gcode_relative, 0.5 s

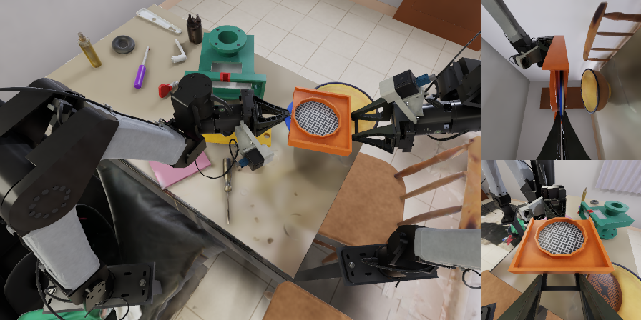R 246 -228 203, 24 86 -46, 96 -26 2, 52. L 285 -85 198, 3 -100 1, 2 -1 -100, 3. Camera -26 46 605, 46 -7 -89, -8 -100 4

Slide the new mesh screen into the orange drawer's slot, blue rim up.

T1 G91 G1 X0.9 Y0.1 Z-0.2 A0.0 B0.0 C0.0 S11.7
T2 G91 G1 X0.6 Y-0.3 Z-0.2 A-0.1 B-0.2 C0.4 S26.0
